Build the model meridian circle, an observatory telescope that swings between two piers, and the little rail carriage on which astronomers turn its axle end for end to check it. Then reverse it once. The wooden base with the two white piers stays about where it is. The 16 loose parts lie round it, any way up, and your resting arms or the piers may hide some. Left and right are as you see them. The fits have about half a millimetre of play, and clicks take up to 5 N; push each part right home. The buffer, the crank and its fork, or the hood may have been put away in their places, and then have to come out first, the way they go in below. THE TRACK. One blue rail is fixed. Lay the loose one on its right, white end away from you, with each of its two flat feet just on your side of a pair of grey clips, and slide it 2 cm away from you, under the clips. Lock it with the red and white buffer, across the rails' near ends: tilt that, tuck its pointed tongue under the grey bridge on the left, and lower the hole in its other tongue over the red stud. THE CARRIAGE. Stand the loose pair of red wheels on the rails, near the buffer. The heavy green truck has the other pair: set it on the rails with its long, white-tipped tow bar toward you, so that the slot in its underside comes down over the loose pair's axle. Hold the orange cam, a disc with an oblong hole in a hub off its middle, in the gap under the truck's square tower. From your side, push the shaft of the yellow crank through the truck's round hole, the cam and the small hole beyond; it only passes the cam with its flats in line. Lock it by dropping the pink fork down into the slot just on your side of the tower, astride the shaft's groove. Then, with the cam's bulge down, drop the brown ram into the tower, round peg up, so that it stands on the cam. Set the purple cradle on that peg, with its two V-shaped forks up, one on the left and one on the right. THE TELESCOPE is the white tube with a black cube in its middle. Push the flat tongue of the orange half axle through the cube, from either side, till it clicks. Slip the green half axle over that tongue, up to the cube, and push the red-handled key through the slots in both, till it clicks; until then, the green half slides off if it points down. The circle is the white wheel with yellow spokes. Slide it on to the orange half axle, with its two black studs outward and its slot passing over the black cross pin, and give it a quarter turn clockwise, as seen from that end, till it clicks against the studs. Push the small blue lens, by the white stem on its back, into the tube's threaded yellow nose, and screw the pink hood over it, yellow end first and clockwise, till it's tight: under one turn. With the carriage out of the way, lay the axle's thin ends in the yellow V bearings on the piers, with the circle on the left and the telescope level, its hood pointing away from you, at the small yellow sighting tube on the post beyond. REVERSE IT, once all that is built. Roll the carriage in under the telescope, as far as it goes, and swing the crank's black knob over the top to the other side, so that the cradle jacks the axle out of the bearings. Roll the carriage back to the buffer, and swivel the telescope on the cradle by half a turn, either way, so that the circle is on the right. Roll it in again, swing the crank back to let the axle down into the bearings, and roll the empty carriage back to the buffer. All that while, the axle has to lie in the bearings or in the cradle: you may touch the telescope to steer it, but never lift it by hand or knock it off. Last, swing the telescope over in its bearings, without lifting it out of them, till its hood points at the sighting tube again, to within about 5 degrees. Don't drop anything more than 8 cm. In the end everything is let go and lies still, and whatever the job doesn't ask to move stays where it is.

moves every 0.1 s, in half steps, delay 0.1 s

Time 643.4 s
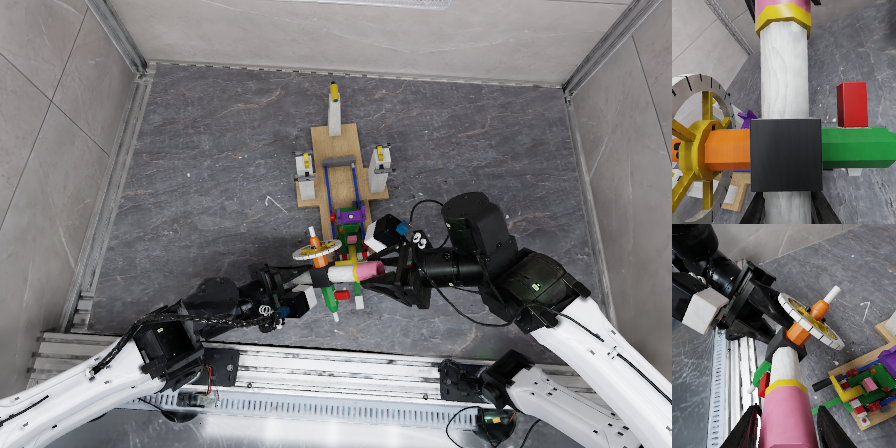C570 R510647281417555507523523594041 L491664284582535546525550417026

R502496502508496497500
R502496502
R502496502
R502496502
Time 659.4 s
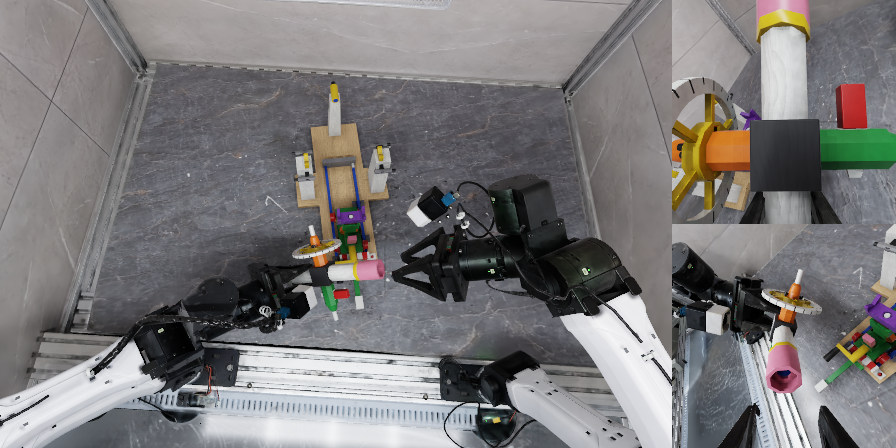C570 R522640282416554505538552577043 L490664284581534547526552418026

hold
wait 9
R513508507498506496500
R525512514496512494500
R541518519495520490500
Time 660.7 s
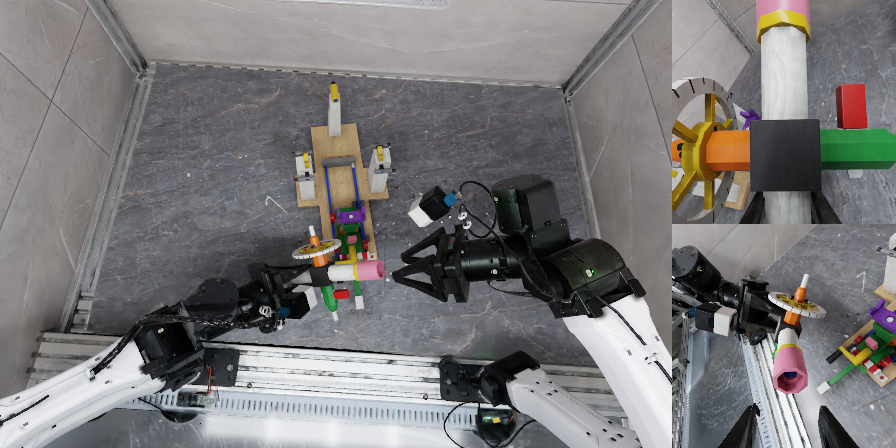C570 R523639282416553506538552577043 L490664284581534547525551418026

R552524520493524486500
R560528520493526482500 L503494508494496500490
R564534522493528480500 L505486512488492503490
R566538523490528479500 L509476519482488503490
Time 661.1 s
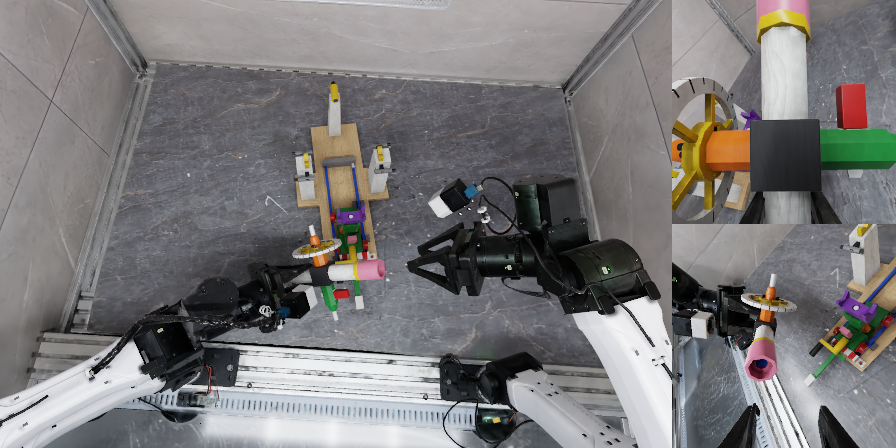C570 R530640286419557515549553569043 L491663284581535547526551418026

R568540523490528479500 L510474525476484504490
R568540523490528479500 L508478532472480504490
R568542523488528479500 L506482534470476506490
R568542521488528477500 L505484538468474508490
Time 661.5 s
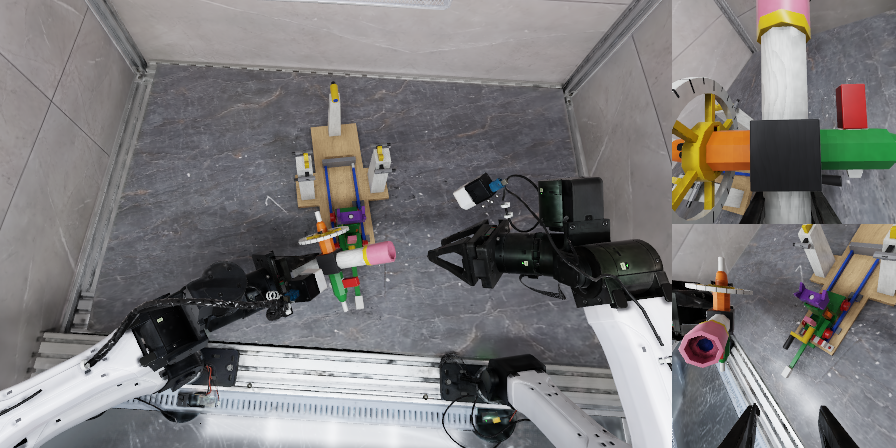C570 R540643291426563525563551559043 L494655288580538547529544415026

R570544521486530477500 L503486538468472508490
R572544519486530477500 L501488540468470508490
R574544519484530479500 L499492538467470508490
R573544517484530479500 L499496540467468508490
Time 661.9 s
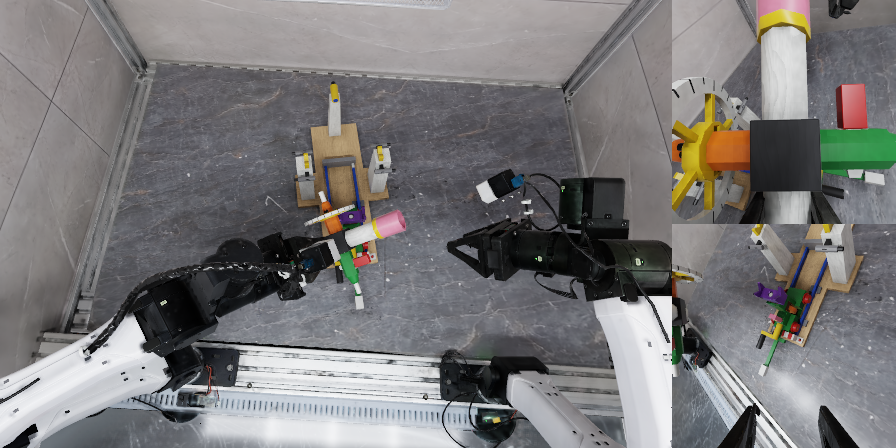C570 R550647295436569533575548546043 L497648293575545549537533413026

R573544515484530479500 L499496540468468508490
R573542515484528479500 L497498538471468510490
R573544515484530479500 L497500538471466510490
R571544515483530479500 L495502540471466510490
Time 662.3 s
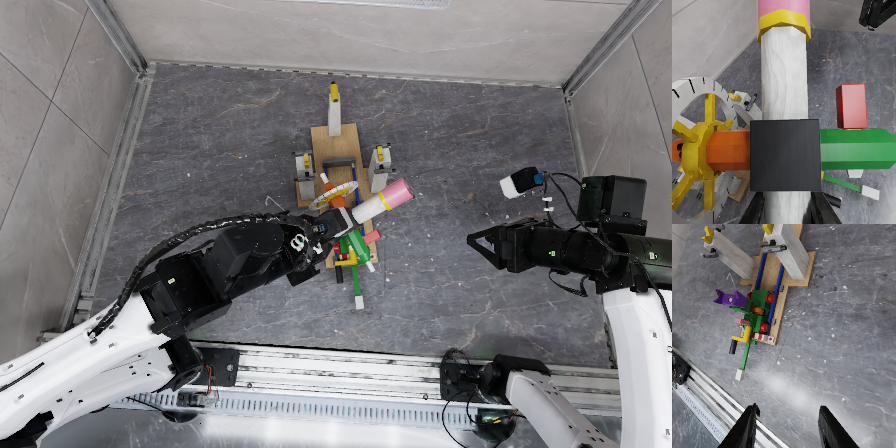C570 R560651298447575539584544531043 L500642299568553551547521414026

R571540515484530479500 L495506540471466510490
R565536515487528483500 L493510541471464510490
R559532516489526485500 L491512539473464512490
R549528515491520487500 L491516539473464512490
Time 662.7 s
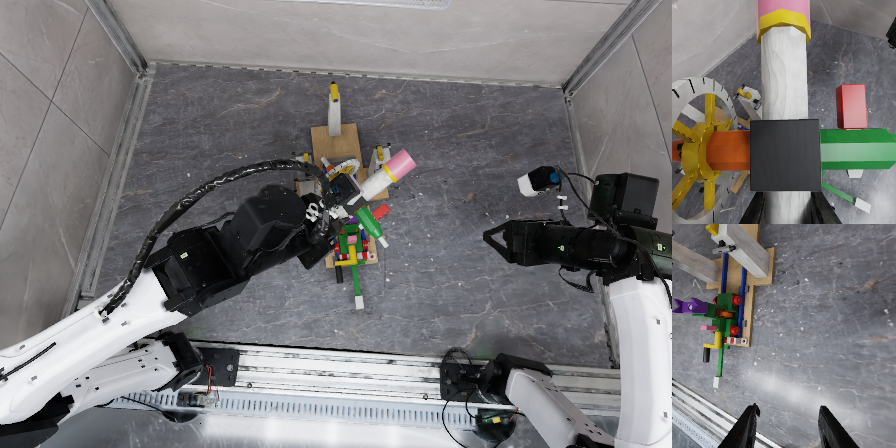C570 R569655300457581541590539518043 L503638305561560552558511419026

R543524511491518487500 L489518539475464512490
R533520508491514489500 L487522541475462512490
R522516504493510490500 L487526539475462514490
R516512505495508492500 L487528539477462514490
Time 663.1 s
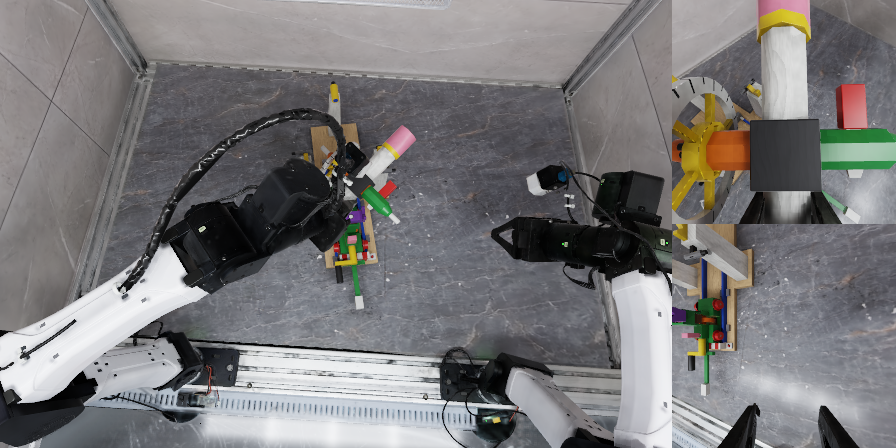C570 R574657301463583541593536511043 L505636310554566553568503427026

R514510505498506494500 L485532539477462514490
R514510505498506494500 L483536539477462514490
R512510503498504494500 L481538539479460516490
R510510501498504496500 L481542539479460516490
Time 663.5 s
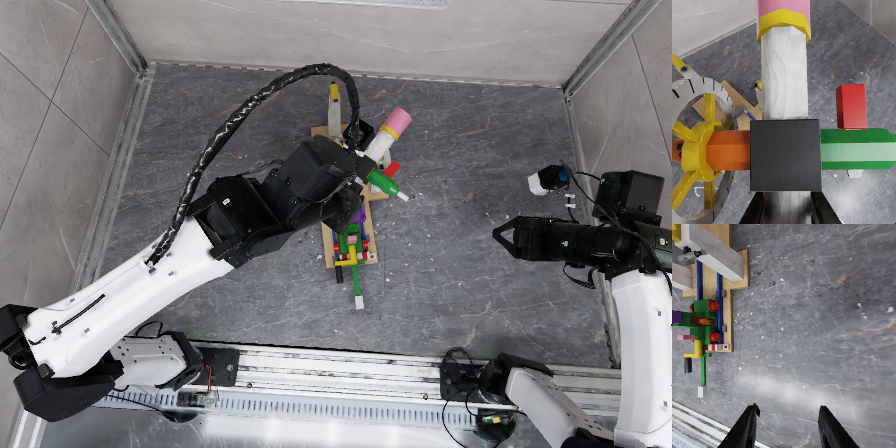C570 R574657302465584542593535510043 L507636316546572553578497437026

R508508501 L479546538479460516490
R504506500 L477548538481460517490
R502506498 L475550538481458517490
R500504498 L474552536483458519490
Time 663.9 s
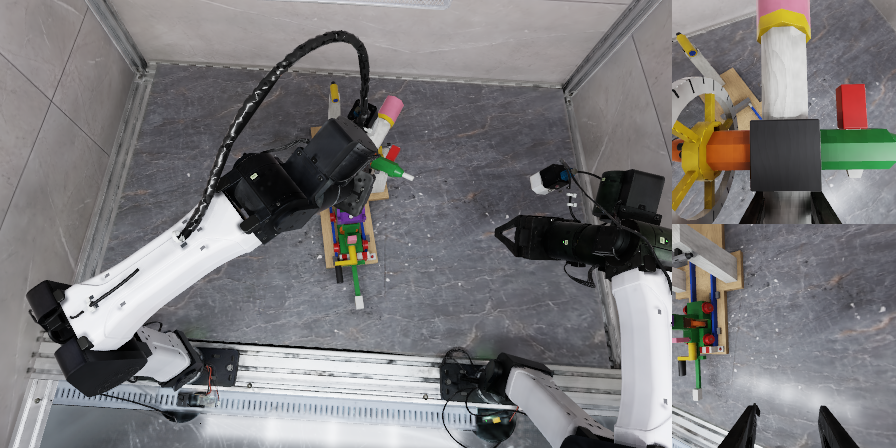C570 R576657302467584542594533508043 L509638322537577552586492450026

R498504498 L472554536483458519490
R498504498 L470558536483458519490
R498504498 L468560536485458521490
L464562535485458521490
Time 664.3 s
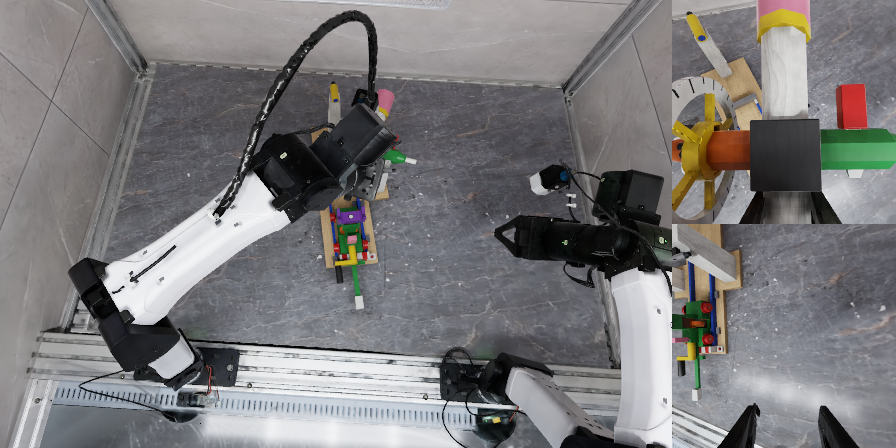C570 R576658302467585542594533508043 L511642328528581552593490465026

L464564533486458523490
L462564533488456523490
L460566531488456525490
L456568529488456525490
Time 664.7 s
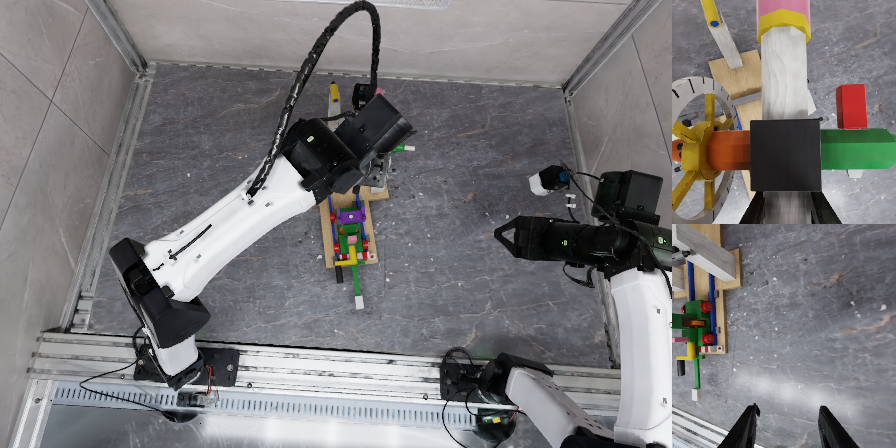C570 R576658302467585541594533508043 L512647334519584551598489481026

L452570527490458527490
L450570524490460527490
L449568520492464527490
L451554511494474526490
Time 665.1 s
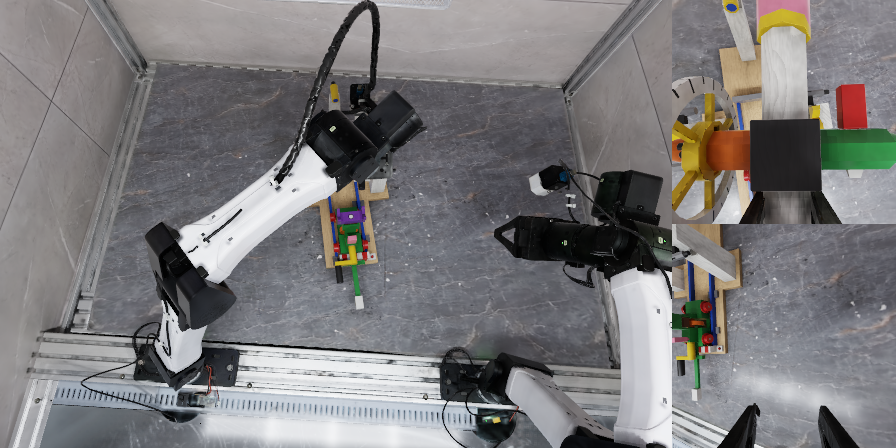C570 R576658302467585541594533508043 L512654339510587549599490498026

L450552505496480526490
L452548501496484524490
L454550501498486524490
L454556501496488524490
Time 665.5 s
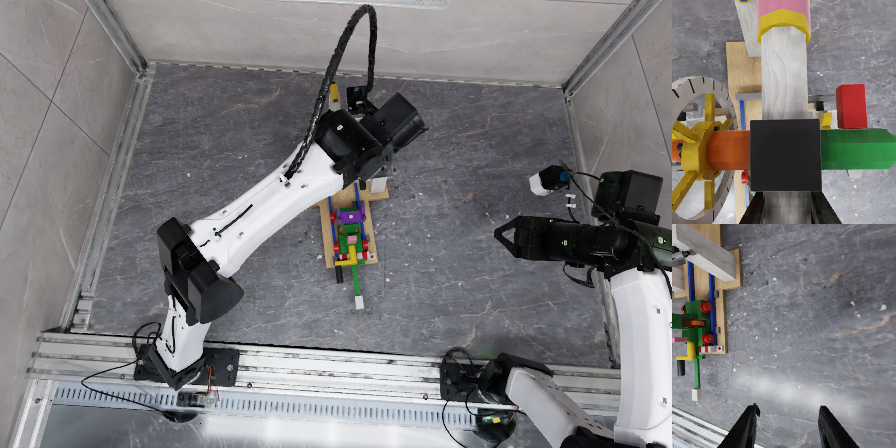C570 R576658302467585541594533508043 L511657340506587549599490504026

L454556501496490526490
L456550501498492524490
L458548501498492524490
L456552499498492524490
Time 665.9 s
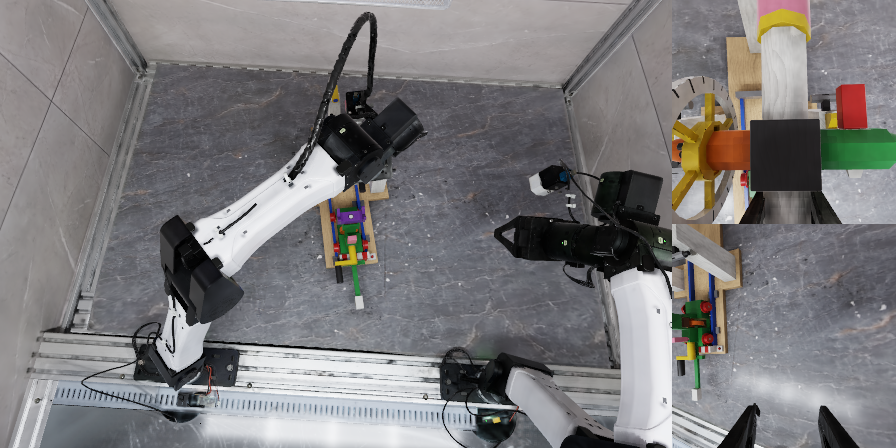C570 R576658302467585541594533508043 L511660340505588548599491506026

L456542499500492522490
L456538499500492522490
L456526499500492522490
L456518499500492522490
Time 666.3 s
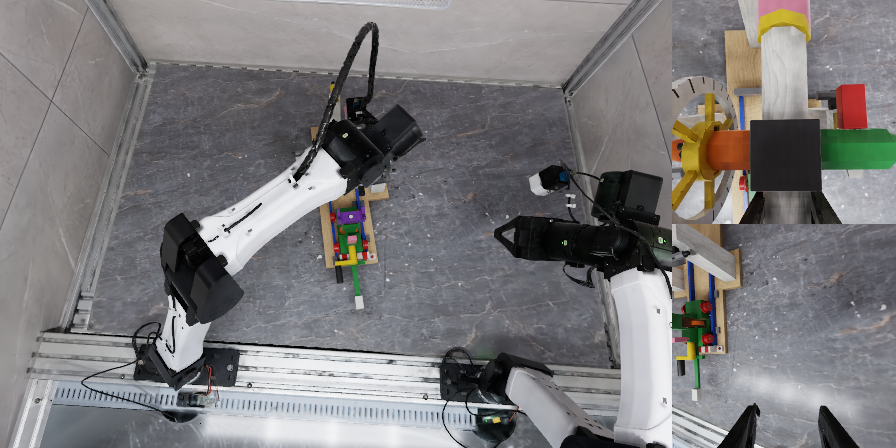C570 R576658302467585541594533508043 L511664340504588547600492506026

L454518499500492522490
L454518499500492522490
L458520497499494520490
L464518495497496518490
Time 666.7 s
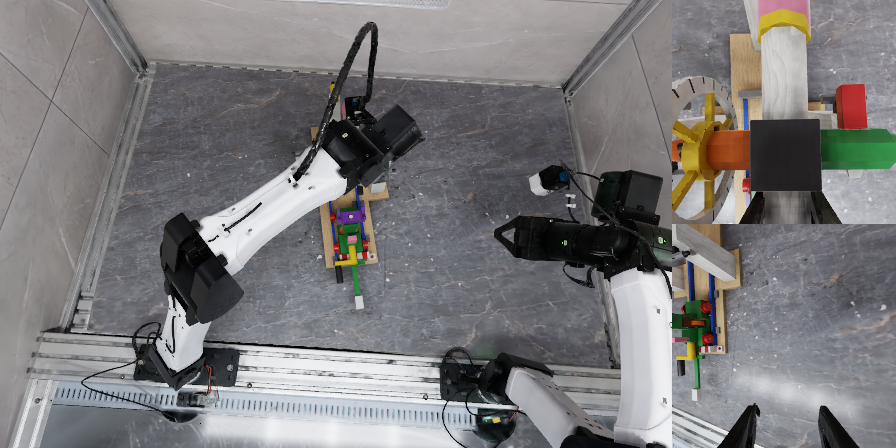C570 R576658302467585541594533508043 L509664341501588548600495507026

L475512494497498512490
L488500497500498506490
L496500498
hold
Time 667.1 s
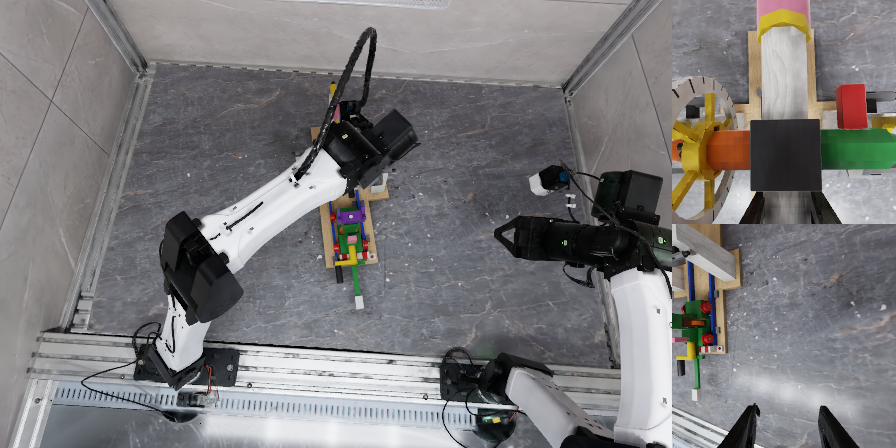C570 R576658302467585541594533508043 L505666340494588547600502509026

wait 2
L504498498
L504498498
L504496500
L502496500
L502496500
L502496500
L500502502
L496506504500500502490
L498510504
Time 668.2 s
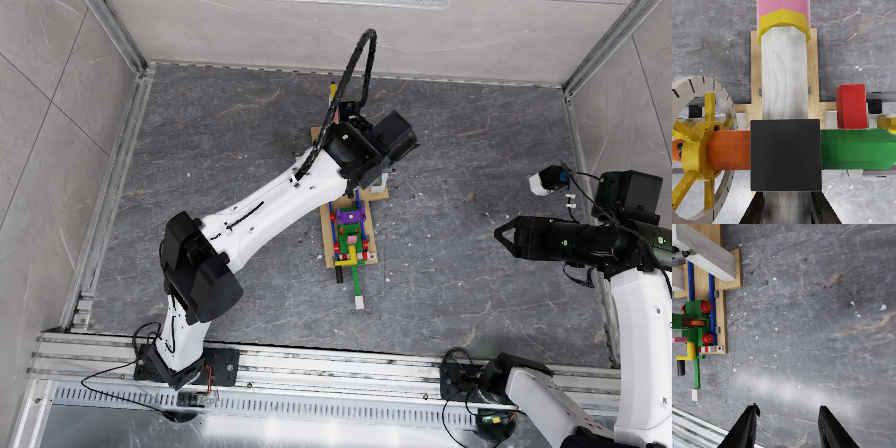C570 R576658302467585541594533508043 L505667340493588547599503510026

L500508506
L500512506
L500512506
L500510506
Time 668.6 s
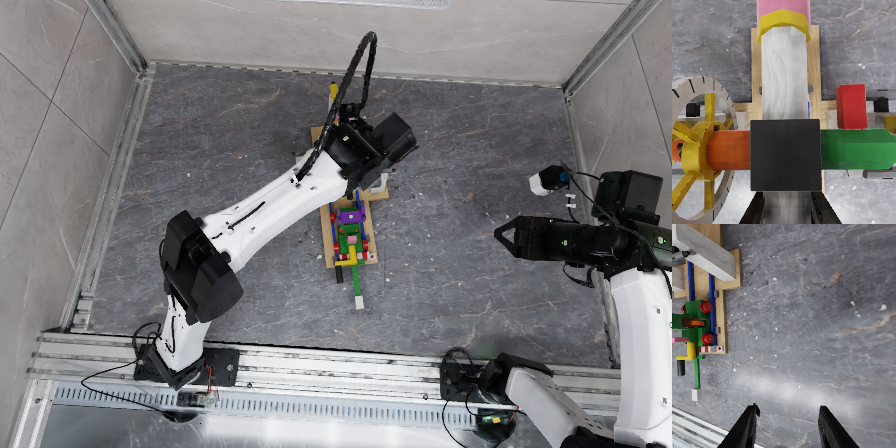C570 R576658302467585541594533508043 L505668340493588547599503510026

L500504506
L500502506
L500500506
L500500506
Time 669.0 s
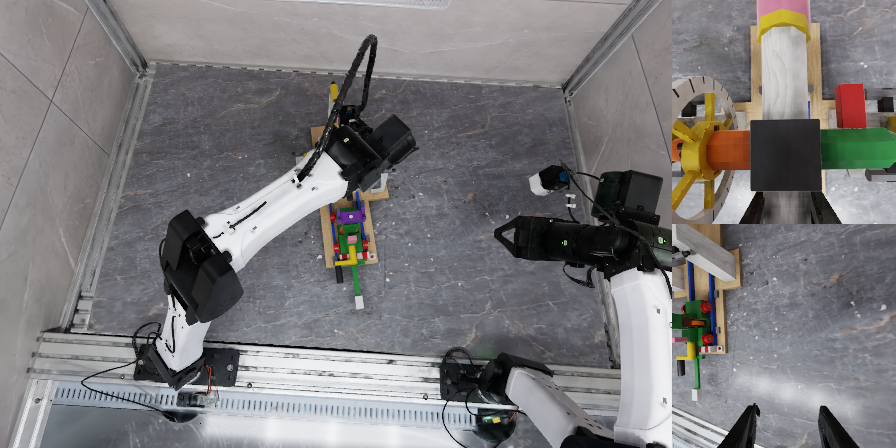C570 R576658302467585541594533508043 L505669340493588547599503510026

L500498504
L500498504
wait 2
L498500504
L498500504
L498502504
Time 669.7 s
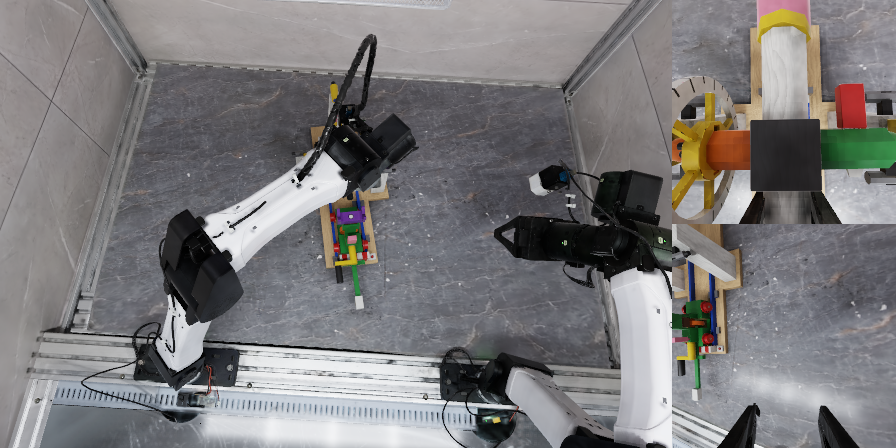C570 R576658302467585541594533508043 L505669341493588547599503510026

L498504502
L498506502
L498508500
L498506500
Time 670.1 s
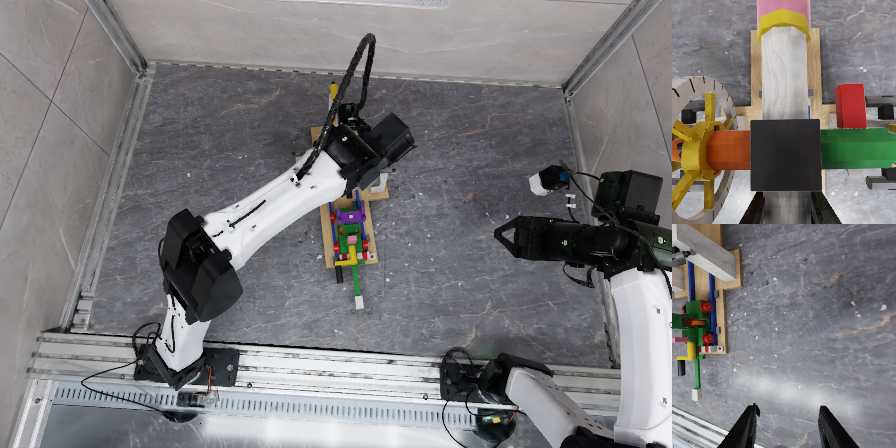C570 R576658302467585541594533508043 L504670341493588548599503510026

L500506498
hold
hold
hold
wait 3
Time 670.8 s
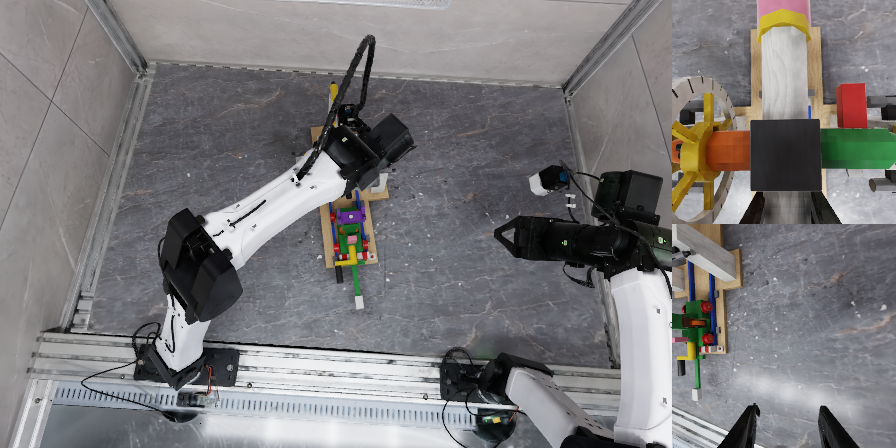C570 R576658302467585541594533508043 L504670341493588548599503510026

hold
L500504496
L500504496
L500506496
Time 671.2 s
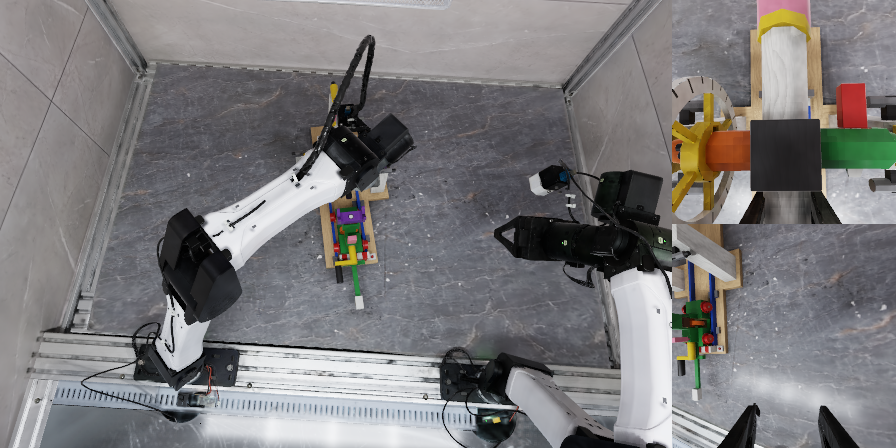C570 R576658302467585541594533508043 L504670341493587548599503510026

L500506496
L500504496
L500504496
L500504496
L500506496
L500504496
L500504496
L500504496
L500504496
L500504496
L500504496
L500504498
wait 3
L500502498500500500517
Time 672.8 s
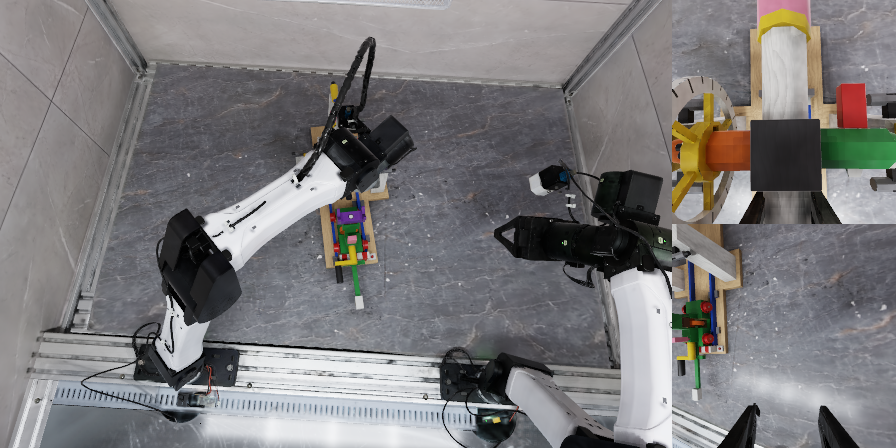C570 R576658302467585541594533508043 L504671341493587548600503510026

L500502498500500500517
L500502498500500500513
hold
hold
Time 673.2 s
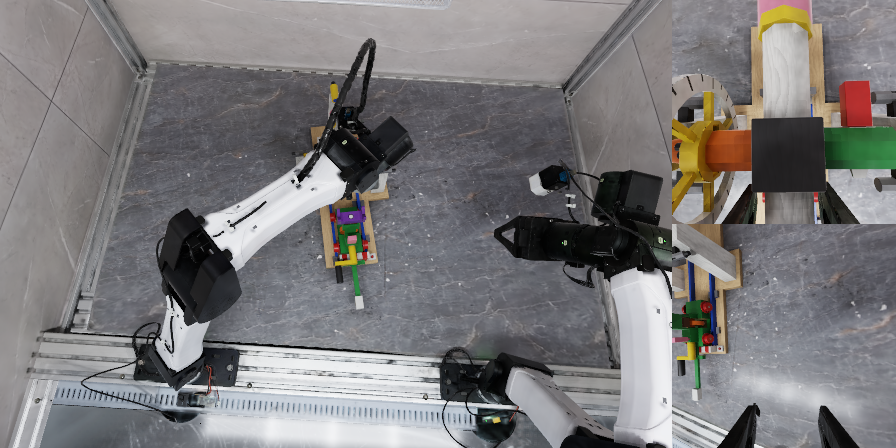C570 R576658302467585541594533508043 L504671341492588548599503510041

hold
hold
hold
L502496502
L502496502
L500496502
L500496502
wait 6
R484506497502500496484 L502492496
R465514492505498490484 L501486492
R447522488511498483491 L501482490
R445526490514504477500 L499476488
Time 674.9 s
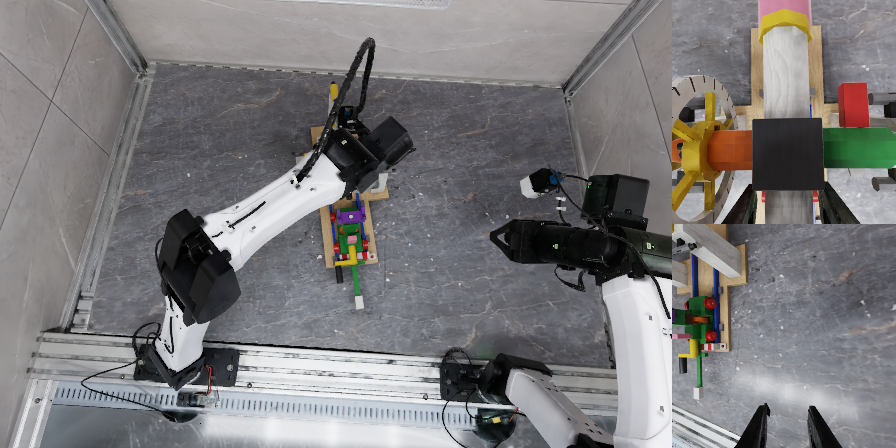C570 R571660300466585541594532511028 L504671341493587548599503510041

R448530496516510473500 L501472484
R450532503518514471500 L503468484
R479520516516518477500 L501474488
R481518519518522477500 L499474488
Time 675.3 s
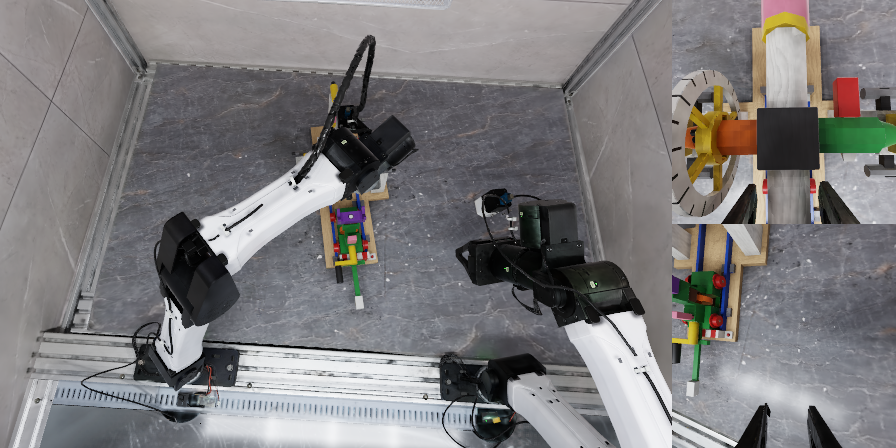C570 R557666295471586543595522521028 L504668339493587548599502510041

R474518524520524475500 L499474486
R473516518517516479500 L499478488
R471518520519520479500 L495472484
R472520524522524476500 L489468481
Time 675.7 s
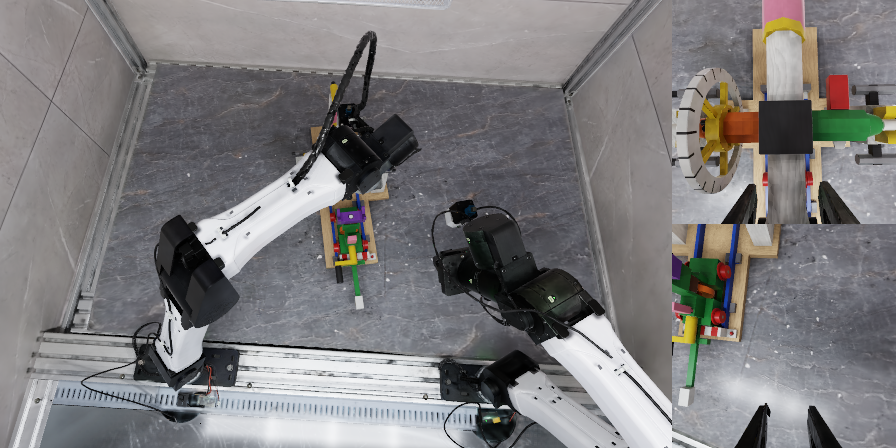C570 R549670294480586546597511521028 L505665338493588548599502510041

R471516520519518479500 L489472483
R467514520521520479500 L477468482498502502500
R464510525526522476500 L464468478
R467504520525518480500 L467478482
